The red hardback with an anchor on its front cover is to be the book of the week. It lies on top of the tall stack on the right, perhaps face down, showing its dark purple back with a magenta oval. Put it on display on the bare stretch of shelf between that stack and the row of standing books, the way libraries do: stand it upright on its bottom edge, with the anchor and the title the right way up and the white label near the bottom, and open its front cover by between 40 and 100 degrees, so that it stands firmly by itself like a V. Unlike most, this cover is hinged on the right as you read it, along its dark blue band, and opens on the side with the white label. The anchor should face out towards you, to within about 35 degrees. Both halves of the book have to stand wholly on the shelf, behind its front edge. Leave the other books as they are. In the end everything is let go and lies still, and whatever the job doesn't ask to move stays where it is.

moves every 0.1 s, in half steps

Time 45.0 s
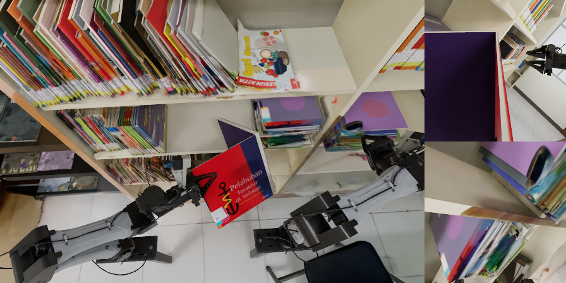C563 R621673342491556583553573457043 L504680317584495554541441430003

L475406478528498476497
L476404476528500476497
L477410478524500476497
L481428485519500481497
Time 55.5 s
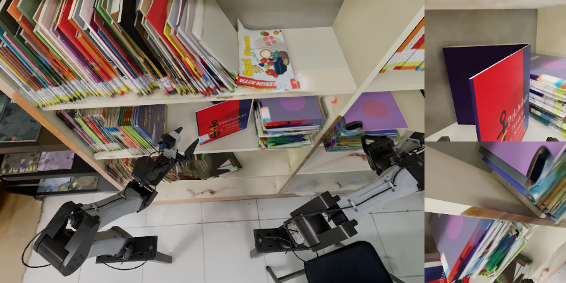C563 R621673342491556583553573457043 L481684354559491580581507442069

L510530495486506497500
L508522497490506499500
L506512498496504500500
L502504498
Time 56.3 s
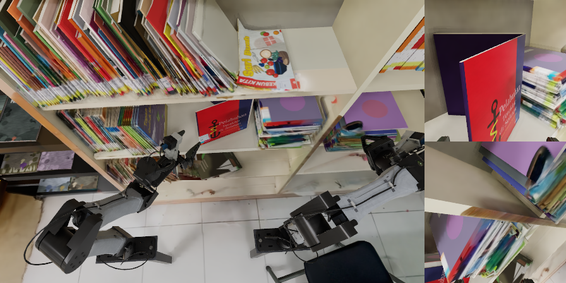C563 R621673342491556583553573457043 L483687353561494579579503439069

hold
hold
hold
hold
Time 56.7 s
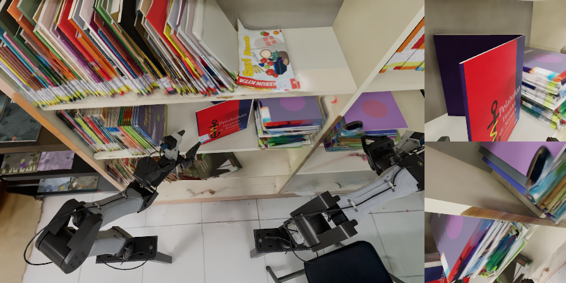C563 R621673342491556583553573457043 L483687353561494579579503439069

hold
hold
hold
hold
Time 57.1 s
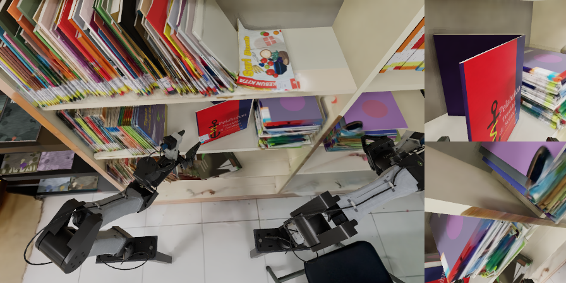C563 R621673342491556583553573457043 L483687353561494579579503439069

hold
hold
hold
hold
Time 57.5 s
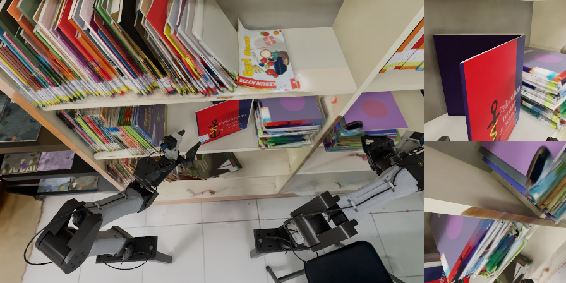C563 R621673342491556583553573457043 L483687353561494579579503439069

done
